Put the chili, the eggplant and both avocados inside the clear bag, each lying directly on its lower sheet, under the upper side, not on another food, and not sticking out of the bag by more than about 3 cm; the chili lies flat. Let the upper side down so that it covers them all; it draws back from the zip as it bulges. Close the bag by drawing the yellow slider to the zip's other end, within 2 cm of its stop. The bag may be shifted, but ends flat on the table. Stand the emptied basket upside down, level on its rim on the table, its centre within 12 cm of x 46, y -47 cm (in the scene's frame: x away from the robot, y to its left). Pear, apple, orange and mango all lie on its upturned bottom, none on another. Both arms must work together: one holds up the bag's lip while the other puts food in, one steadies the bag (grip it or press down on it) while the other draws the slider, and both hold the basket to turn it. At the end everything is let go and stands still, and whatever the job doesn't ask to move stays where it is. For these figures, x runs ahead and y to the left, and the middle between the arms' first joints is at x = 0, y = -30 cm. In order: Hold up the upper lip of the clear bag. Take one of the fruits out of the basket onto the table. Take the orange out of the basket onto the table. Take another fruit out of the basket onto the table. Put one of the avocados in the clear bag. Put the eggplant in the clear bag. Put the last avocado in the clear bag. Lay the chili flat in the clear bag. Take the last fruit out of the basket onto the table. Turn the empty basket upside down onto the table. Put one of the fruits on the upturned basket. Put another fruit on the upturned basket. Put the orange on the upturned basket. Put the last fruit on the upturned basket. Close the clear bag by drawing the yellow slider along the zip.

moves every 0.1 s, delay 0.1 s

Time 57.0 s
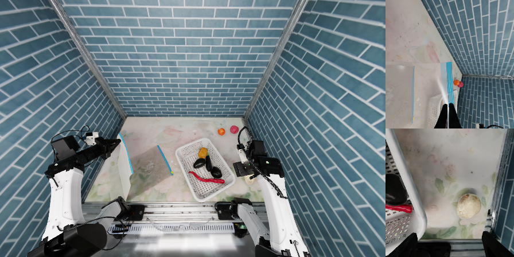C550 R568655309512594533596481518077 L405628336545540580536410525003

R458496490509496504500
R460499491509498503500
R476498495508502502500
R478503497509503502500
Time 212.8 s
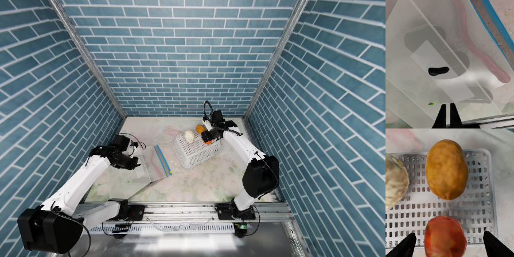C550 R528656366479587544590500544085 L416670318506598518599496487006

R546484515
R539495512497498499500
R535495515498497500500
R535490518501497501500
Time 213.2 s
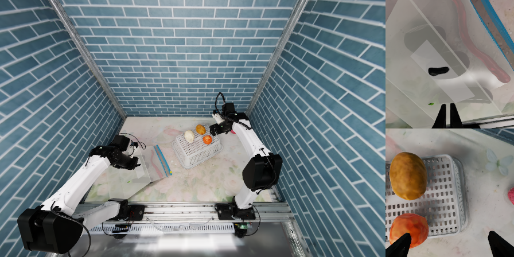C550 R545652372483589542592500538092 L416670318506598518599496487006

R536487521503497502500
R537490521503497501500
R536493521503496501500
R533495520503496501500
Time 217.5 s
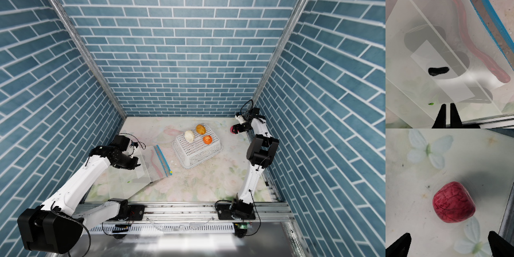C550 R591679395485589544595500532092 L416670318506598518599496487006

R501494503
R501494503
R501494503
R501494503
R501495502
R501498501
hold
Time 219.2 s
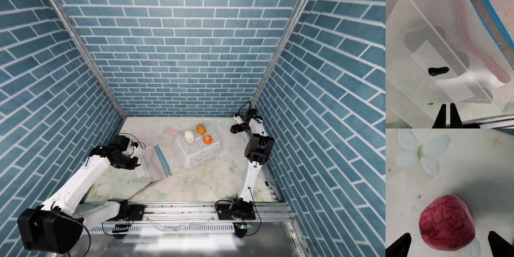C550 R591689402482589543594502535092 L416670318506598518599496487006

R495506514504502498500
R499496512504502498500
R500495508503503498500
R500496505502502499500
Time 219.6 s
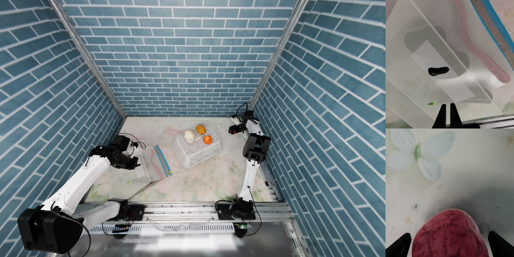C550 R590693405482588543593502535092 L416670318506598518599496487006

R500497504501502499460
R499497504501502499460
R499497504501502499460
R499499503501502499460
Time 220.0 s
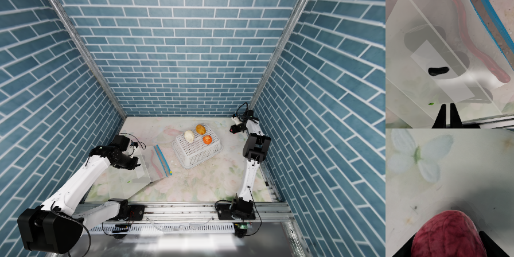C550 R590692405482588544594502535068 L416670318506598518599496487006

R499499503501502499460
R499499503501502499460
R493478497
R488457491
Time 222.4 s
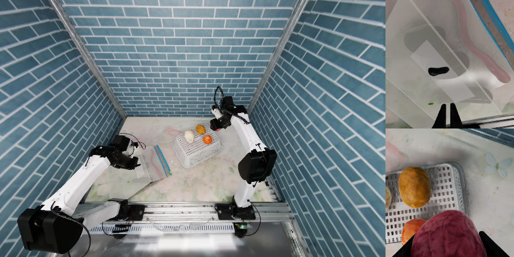C550 R537645373482590541593502536068 L416670318506598518599496487006

R470488476505506499490
R470487477505506499490
R470488477505506499490
R470490476505506499490
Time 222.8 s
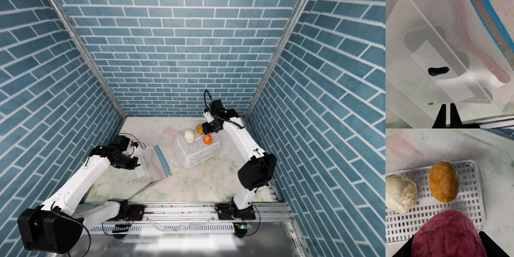C550 R524645365482590540593502537068 L416670318506598518599496487006

R471490476505507499490
R471489476505507500490
R471489477506507500490
R472492477505507500490
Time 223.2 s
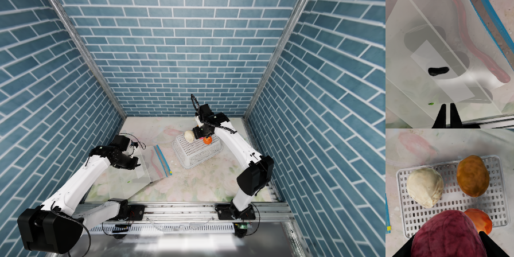C550 R512645358483590540593502537068 L416670318506598518599496487006

R473495477505507500490
R478496481505507500490
R487510487505507500490
R494521493506507500490
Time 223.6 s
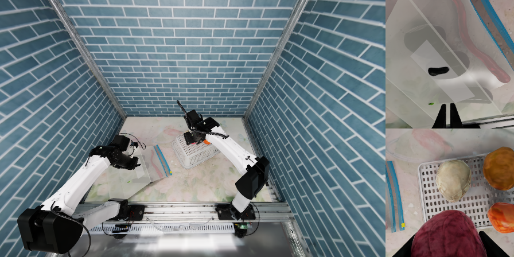C550 R499647349483590540593501537068 L416670318506598518599496487006

R499527496506507500490
R499521501507506501490
R498510505509505502490
R499504507510504503490
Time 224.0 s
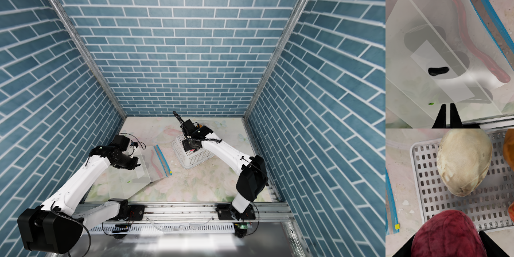C550 R499659346487592538594500534068 L416670318506598518599496487006

R500502506509504503490
R501500505508503502490
R502495505508503502490
R502494504508503502490
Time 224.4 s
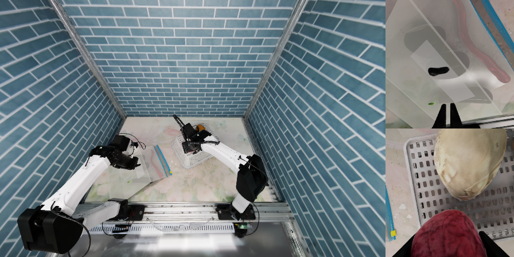C550 R498664347486591540594500533068 L416670318506598518599496487006

R503496503507503501490
R504497502506503501490
R504497502506503501490
R504498502506503501490
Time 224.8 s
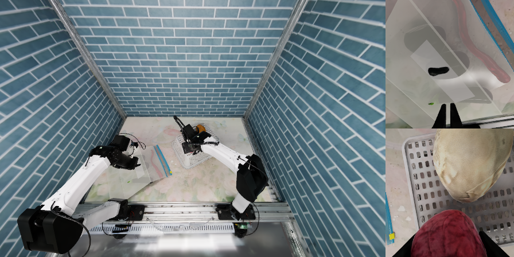C550 R498666347485590541594501533068 L416670318506598518599496487006

R504498502506503500490
R504498502505503500490
R504498501504502499490
R505498501504502499490
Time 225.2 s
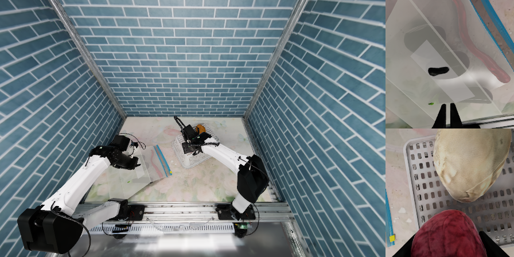C550 R498666348484589542595501533068 L416670318506598518599496487006

R505498500504502499490
R505498500504502499490
R505498500504502499490
R505498500504502499490
R505498500504502499490
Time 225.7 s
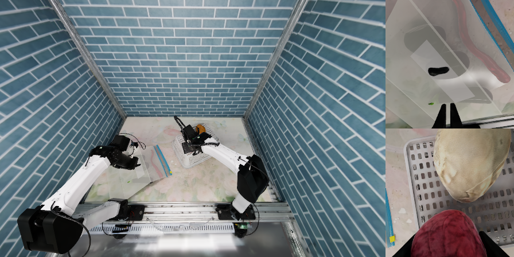C550 R498666348484589543595501533068 L416670318506598518599496487006

R505498500503502498490
R505498500502502498490
R505498500502502498490
R505498500502502498490
R505498500502502498490
R505498500502502498490
R505498500502502498490
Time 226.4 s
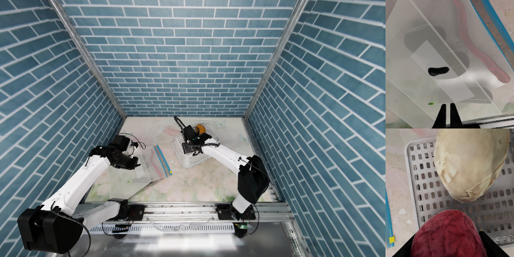C550 R498666348484588544595501533068 L416670318506598518599496487006

R505498500502502499490
R505499500
R504499500
R504499500
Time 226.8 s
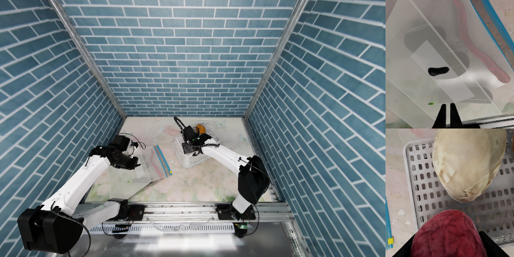C550 R498666348485588545595500532068 L416670318506598518599496487006

R504498500
R504498500
R504499500
R504498500
R504499500
R504499500501501499518 L498510501497500500500
R504499500501501499518 L497520501494501501500
R504484496501501499512 L496527501492502501500
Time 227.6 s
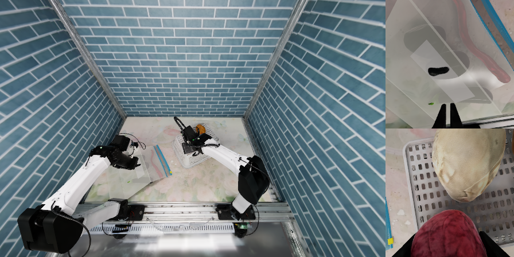C550 R498666348485588545595500531077 L416670318506598517599496487006

R502468492 L496529501491502501500
R500456490 L495525502493502501500
R494444491503498505460 L496523503494502501500
R493443489504497507460 L496523501494501501500
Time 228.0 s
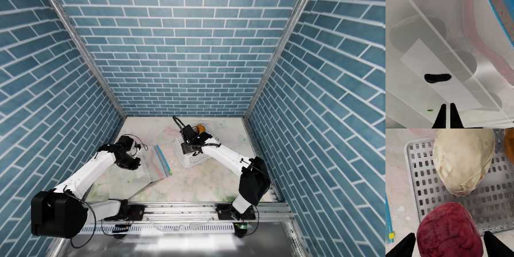C550 R499661346487588545595498531073 L415678318505600508599496486006

R484460480503496506477 L497520499495501501500
R475478471501496506500 L497517498496501501500
R469490468501496506500 L497514498497500501500
R469498471502497507500 L496513497
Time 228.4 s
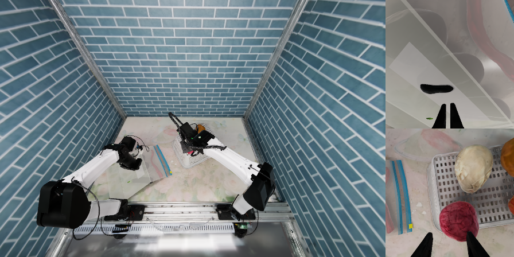C550 R493650340480586547593502536040 L415683319505600504599496485006

R472503473503498507500 L496513496
R476503480503499507500 L496513496
R476509484504499508500 L496515495
R476515488505499510500 L496518494
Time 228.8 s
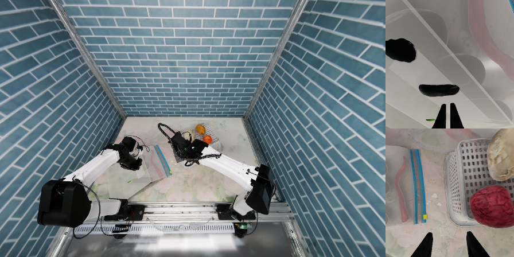C550 R484654329475585546591504541040 L415684319505600504599496485006

R480517490505499509500 L496519493497500501500
R479520492505498510500 L496519493497500501500
R477519495506498512500 L496519493496500501500
R477522495506498512500 L496518493496500501500
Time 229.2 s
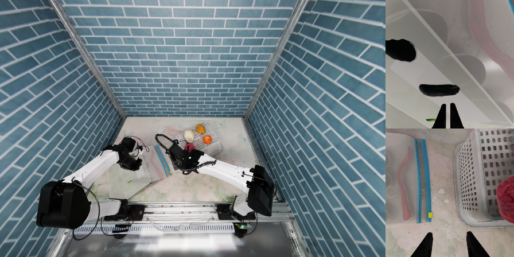C550 R480664324472584546590506544040 L415684319505600505599496485006

R476523495506497512500 L496518493495500501500
R474522496506497513500 L496519493495500501500
R475522497506497512500 L496518493495500501500
R478515500505498510500 L496518493495500501500
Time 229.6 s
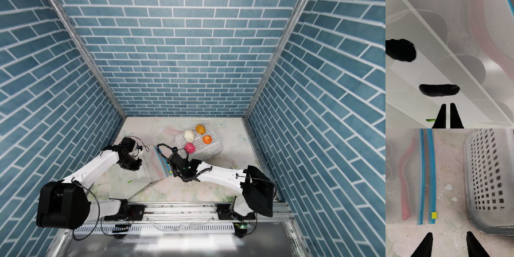C550 R477675320465581547588510547040 L415684319505600505599496485006

R479513501504499508500 L496518493495500501500
R480512501503499507500 L496518493495500501500
R482513499502499506500 L496518493495500501500
R486515499502499504500 L496518493495500502500
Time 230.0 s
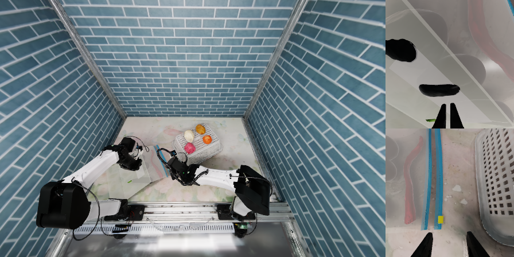C550 R473680319460577549586514549040 L415684319505600505599495485006

R488512499502500503500 L497518493495500502500
R489510500502500503500 L496518493495500502500
R489509500501500503500 L496518493495500502500
R491510500501500503500 L496518493495500502500
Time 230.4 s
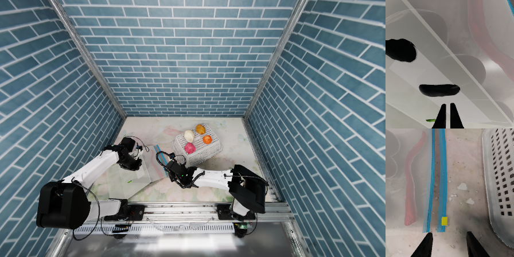C550 R470684318458576549585515550040 L415684319505600505599495485006

R492510500 L496518493495500502500
R492510499 L496518493495500502500
R493507500 L496518493495500502500
R494505501 L496518493495500502500
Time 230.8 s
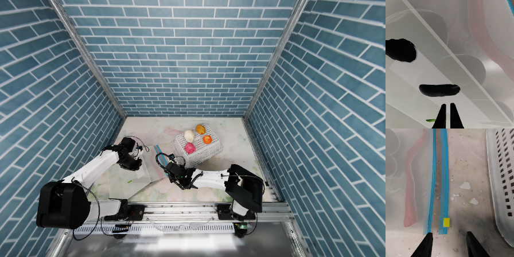C550 R469686317457576549585515550040 L415684319505600505599495485006

R496503502 L496518493495500502500
R496503501 L497518493495500502500
R497504501 L496518493495500502500
R497504501 L496518493495500502500
R497504501 L496518493495500502500
R497504501 L497518493495500502500
R497504501 L497518493495500502500
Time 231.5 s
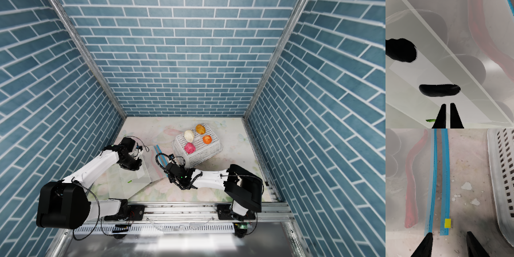C550 R469686317457575550585516550040 L415684319505600505599495485006

R497503501 L496518493495500502500
R498502500 L496518493495500502500
L497518493495500502500
L497518493495500502500
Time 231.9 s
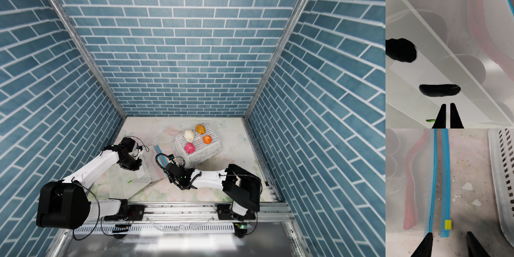C550 R468687317457575550585516550040 L415684319505600505599495485006

L496518493495500502500
L496518493495500502500
R497509501 L496518493495500502500
R496515503500499500500 L497518493495500502500
R495519503 L496518493495500502500
R497517502 L496518492495500502500
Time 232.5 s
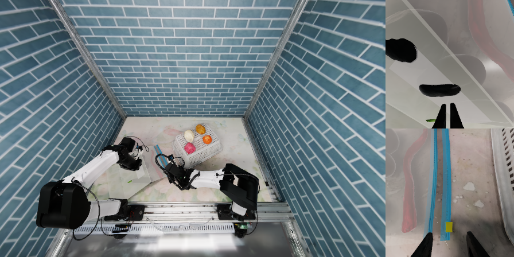C550 R468691317457576549585515550040 L415684319505600505599495485006

R496511502 L497518492495500502500
R496508502 L497518493495500502500
R497504502 L497518493495500502500
R498505501500499501495 L497518493495500501500
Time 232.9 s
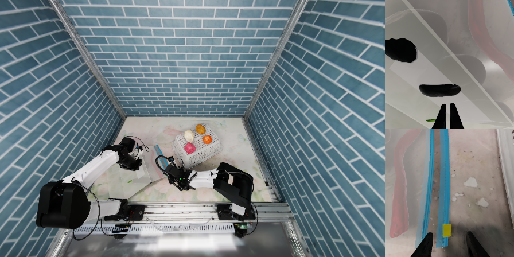C550 R467694318457575550585516550040 L415684319505600505599495485006

R498506501500499501495 L497518493495500501500
R499508500 L496518492495500502500
R499510500 L496518493495500502500
R499506500 L496518493495500502500
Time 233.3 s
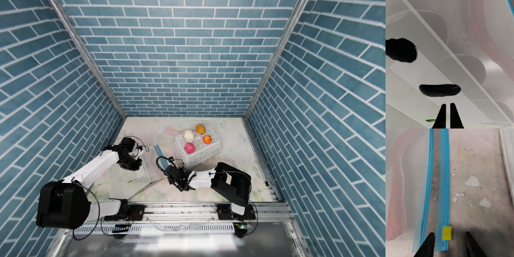C550 R467696318457575550585516550036 L415684319505600505599495485006

R498502500 L496518492495500502500
L496518493495500502500
L496518493495500502500
L496518493495500502500
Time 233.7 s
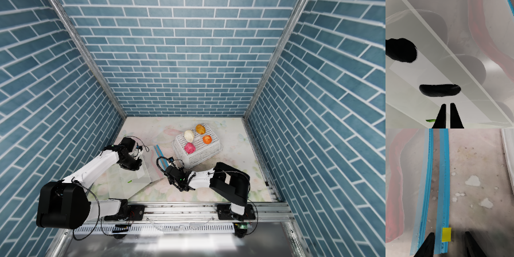C550 R466697318456575550585516550036 L415684319505600505599495485006

L496518492495500502500
L496518492495500502500
L496518493495500502500
L496518493495500502500
L496518492495500502500
L496518492495500502500
L496518492495500502500
L496518492495500502500
L497518492495500502500
L496518492495500502500
R501502500 L496518492495500502500
L496518492495500502500
L497518492495500502500
L497518492495500502500
L497518492495500502500
L496518492495500502500
L496518492495500501500
L497518492495500502500
L496518492495500502500
L496518492495500502500
L497518492495500502500
L496518492495500502500
R500501501 L496518492495500502500
R499501503 L496518492495500502500
R499501503 L496518492495500502500
R499501502 L497518492495500502500
R500501502499500499473 L496518492495500502500
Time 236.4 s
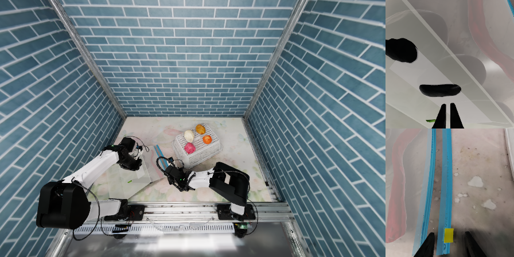C550 R466697318455574549584517551036 L415684319505600505599496485006

R500501501499500499473 L496518492495500502500
R499500501500500499486 L497518492495500502500
R500500501500500499495 L497518492495500502500
R500500501500500499495 L496518492495500502500
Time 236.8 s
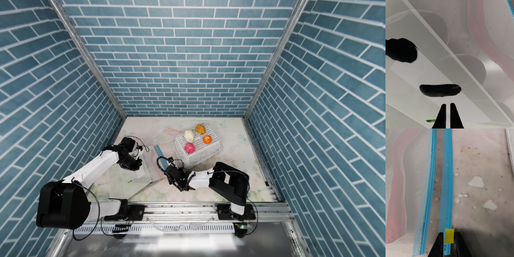C550 R466697318455574549584517551015 L415684319506600506599495485006

R500500501500500499495 L496518492495500502500
R495499509500500499504 L497518492495500502500
R489498516 L497518492495500502500
R483497527 L496518492495500502500
R479497532 L496518492495500502500
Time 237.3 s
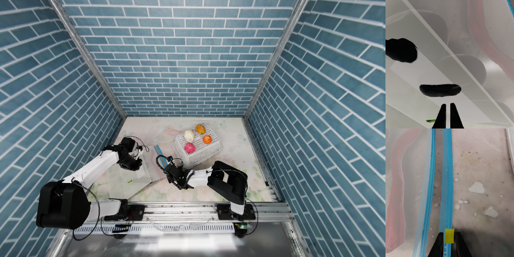C550 R464697321455574549584517551015 L415684319506600506599495485006

R477497536 L496518492495500502500
R475497537 L497518492495500501500
R483497525 L497518492495500502500
R483497525 L496518492495500502500
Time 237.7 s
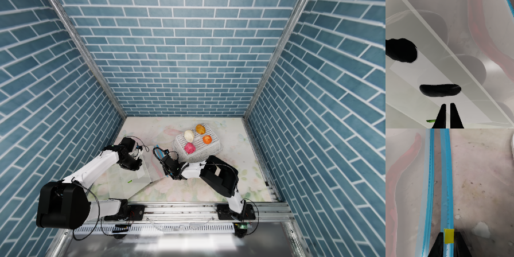C550 R457697333455575550584517551015 L415684319506600506599495485006

R481497528 L496518492495500502500
R484497524 L496518492495500502500
R482496526 L496518492495500502500
R481497528 L496518492495500502500
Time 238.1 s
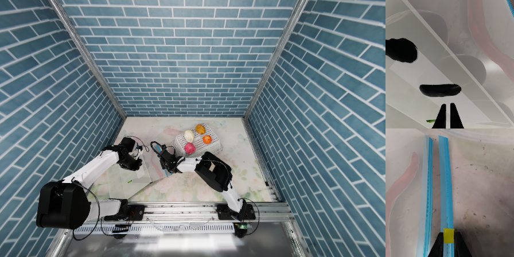C550 R452697341456575550585516551015 L415684319506600506599495485006

R484496524 L496518492495500502500
R482496526 L496518492495500502500
R481496528 L496518492495500502500
R483496523 L496518492495500502500
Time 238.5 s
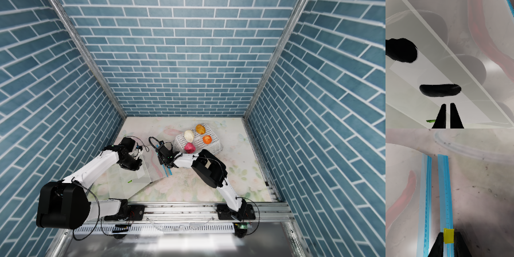C550 R447697349456575550585516551015 L415684319506600506599495485006

R483496524 L496518492495500502500
R484496522 L496518492495500502500
R483496523 L496518492495500502500
R485496520 L496518492495500502500
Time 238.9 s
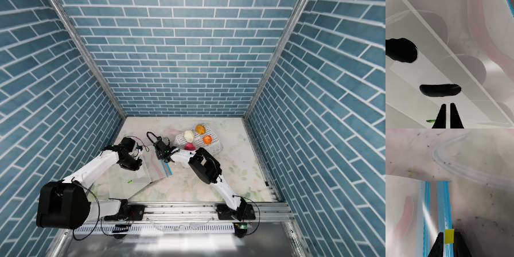C550 R442697358456575550585516551015 L415684319506600506599495485006

R487496516 L496518492495500502500
R489497514 L496518492495500502500
R490496511 L496518492495500502500
R493496507 L496518492495500502500
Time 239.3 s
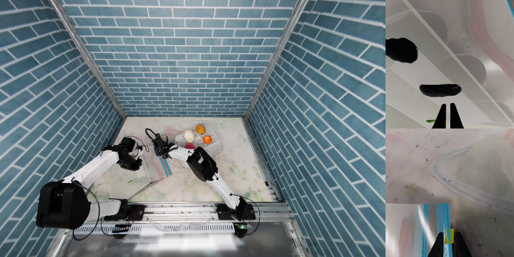C550 R438697363456575550585516551015 L415684319506600506599495485006

R493497506 L496518492495500502500
R493497506 L496518492495500502500
R492496507 L496518492495500502500
R492496507 L496518492495500502500
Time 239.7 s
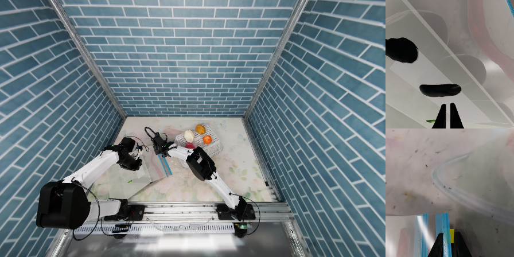C550 R436697366457575550585516551015 L415684319506600506599495485006

R494497506 L496518492495500502500
R495497504 L497518491494500502500
R496497503 L497518490494500501500
R496497502 L497518490494500501500
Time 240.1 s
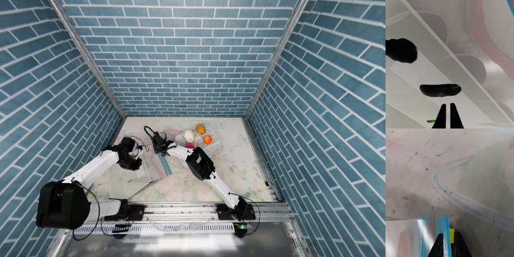C550 R436697367457576549585515551015 L414684320505600507599496485006

R496497502 L497518490494500501500
R496497502 L497518490494500501500
R496497502 L497518490494500501500
R496497502 L497518490494500501500
R496497502 L497518490494500501500
R497497502 L497518489494500501500
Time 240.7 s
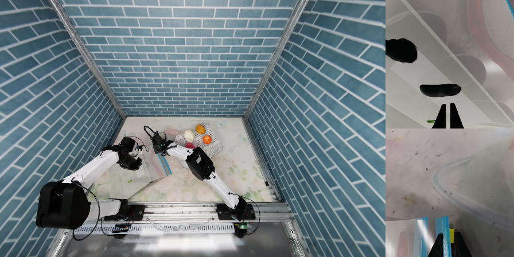C550 R436697367457576549585515551015 L414684320505600507599496485006

R497497502 L497518489493500501500
R497497501 L498518489493500501500
R498498501500500502515 L498518489493500501500
R500500500500500502515 L497518489493500501500
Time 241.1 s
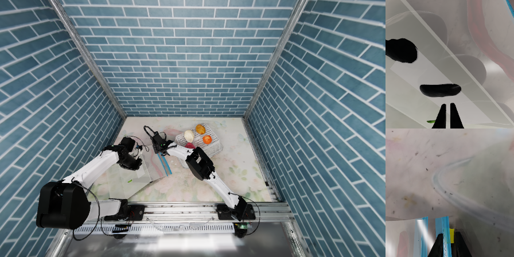C550 R435697367457576549584515551017 L414684320505600507599496485006

R500500500500501502511 L497518489494500501500
R502501501 L498518489494500501500
R502492501 L498508491493500501500
R502484500 L499498493493500501500
R502475500 L498487497495500501500
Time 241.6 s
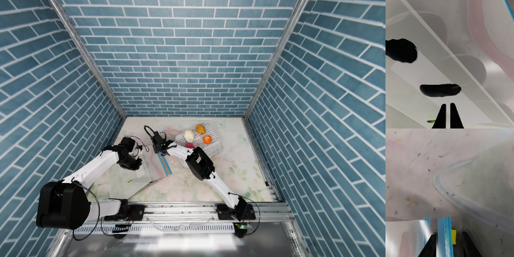C550 R435697367455576548584516552029 L414684320505600506599496485006

R503467500 L498477499497500501500
R506453494 L495467502502500501500
R509440489503502502500 L492462502506500500500
R519428481504502503500 L487457501512500500500
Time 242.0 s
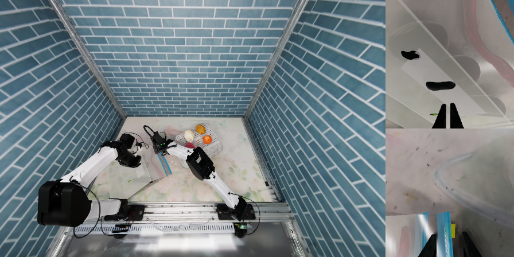C550 R437697365458579545584515552029 L414676322505600508599496485006

R516430485505502505500 L489467499510501500500
R519426482506502506500 L489465501512502499500
R520434481507502506500 L490468503512502499500
R528444475505502504500 L489465505514502498500
